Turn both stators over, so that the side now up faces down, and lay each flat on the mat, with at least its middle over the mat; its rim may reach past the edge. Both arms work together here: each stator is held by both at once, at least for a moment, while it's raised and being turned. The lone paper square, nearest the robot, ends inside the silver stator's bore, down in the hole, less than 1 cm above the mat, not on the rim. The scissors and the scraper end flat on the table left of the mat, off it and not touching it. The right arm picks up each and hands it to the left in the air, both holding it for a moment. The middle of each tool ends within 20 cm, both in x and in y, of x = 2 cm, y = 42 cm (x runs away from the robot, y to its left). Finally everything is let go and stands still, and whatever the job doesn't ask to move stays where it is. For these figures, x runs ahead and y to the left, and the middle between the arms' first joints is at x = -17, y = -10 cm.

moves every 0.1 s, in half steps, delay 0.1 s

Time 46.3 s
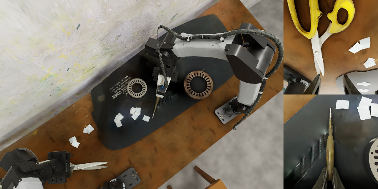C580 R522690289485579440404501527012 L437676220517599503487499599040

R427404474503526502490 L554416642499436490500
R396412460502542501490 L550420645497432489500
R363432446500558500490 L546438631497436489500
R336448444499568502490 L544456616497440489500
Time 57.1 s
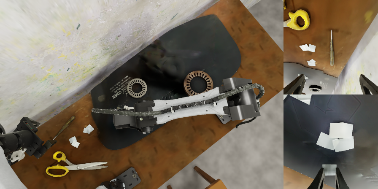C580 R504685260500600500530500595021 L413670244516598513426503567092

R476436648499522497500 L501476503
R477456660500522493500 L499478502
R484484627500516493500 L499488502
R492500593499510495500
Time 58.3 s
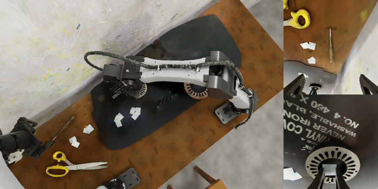C580 R496688291503600500544499590021 L413666244514598515426500567092

R505480503
R505480503
R503480502
R502478501
R502478501
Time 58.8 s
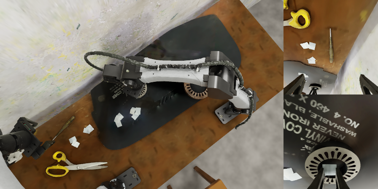C580 R497688291503600500544499590021 L413666244514598515426500567092

R502480501
R500480500
R499480502
R497484501
R497490501
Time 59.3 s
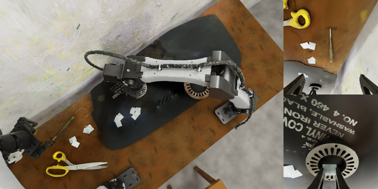C580 R497686291503600500544499590021 L413666244514598515426500567092

hold
hold
hold
hold
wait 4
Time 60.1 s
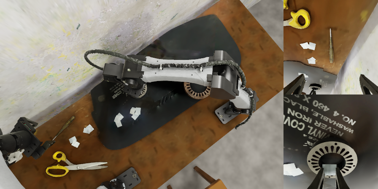C580 R497685291502600500544499590021 L413666244514598515426500567092

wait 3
R500508504
R499512509
R499514509
R499516509
R499514506
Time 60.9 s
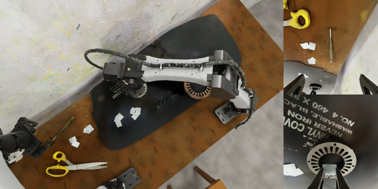C580 R497685292502600500544499590021 L413667244514598515426500567092

R500514504
R501514503
R501516503
R501514503
R503514502
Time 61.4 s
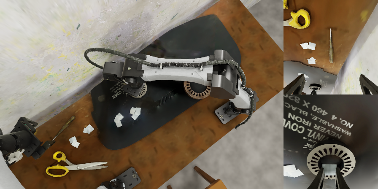C580 R496685292500600500545500589021 L413667244514598515426500567092

R504514500
R505514499
R505512499
R505512499
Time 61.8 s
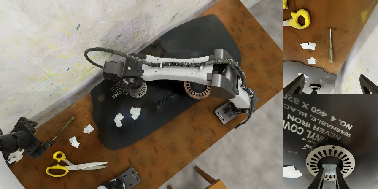C580 R496686292501600500545500590021 L413667244514598515426500567092

R503510499
R501506498
R500504500
hold
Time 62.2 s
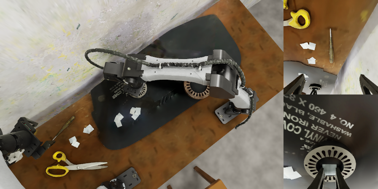C580 R497687292502600500544499590021 L413667244514598515426500567092

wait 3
R500504500
R500512500
R500514500
R500516500
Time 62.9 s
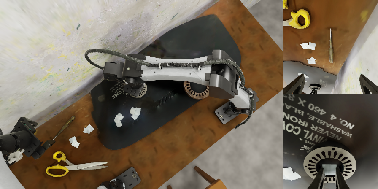C580 R496687292502600500544499590021 L413667244514598515426500567092

R500512500
R500510500
R503508499
R503506499
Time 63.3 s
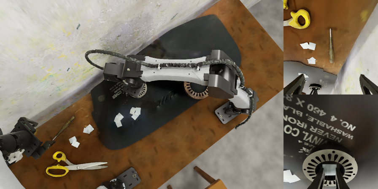C580 R496688292501600500544500590021 L413667244514598515426500567092

R503506499
R503504499
R503504499
R503504499
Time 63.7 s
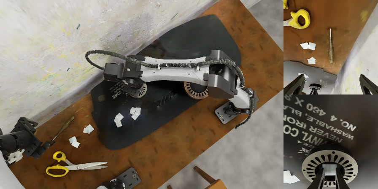C580 R497689292502600500544499590021 L413667244514598515426500567092

R500500500500500500514
R498496499500500500508
R498474499
R498454499
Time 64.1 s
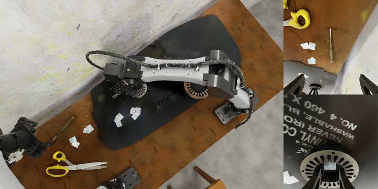C580 R497689292502600500544499590029 L413667244514598515426500567092

R498414499
R500386500
R505388499
R515406497
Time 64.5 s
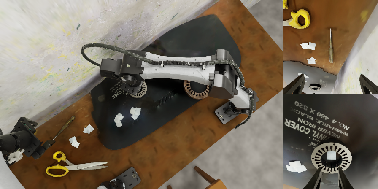C580 R493675293497600501544501590029 L413667244514598515426500567092

R526446494499502490540
R528478495498500487540
R525496496498500487540
R514496496500502493525
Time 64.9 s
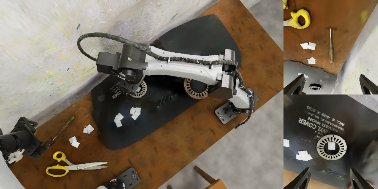C580 R495669293500600500544500590072 L413667244514598515426500567092

R505492499499502497516
R503490499
R501488498
R501490498
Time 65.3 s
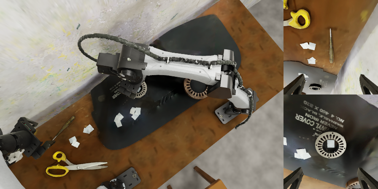C580 R496669292502600500544499590092 L413667244514598515426500567092

R501494498
hold
hold
hold
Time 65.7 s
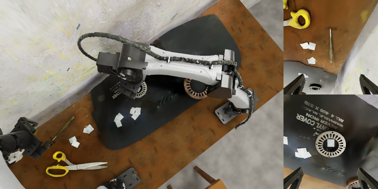C580 R496668292502600500545499590092 L413667244514598515426500567092

hold
hold
hold
hold
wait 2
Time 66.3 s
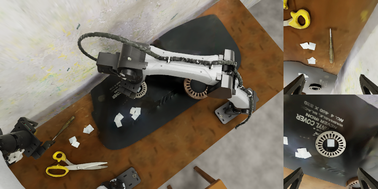C580 R496668292502600500545499589092 L413667244514598515426500567092

hold
hold
hold
hold
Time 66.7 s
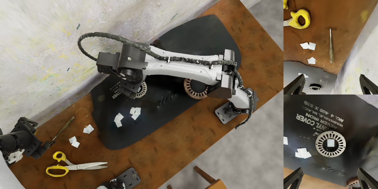C580 R496668292502600500545499589092 L413667244514598515426500567092

done
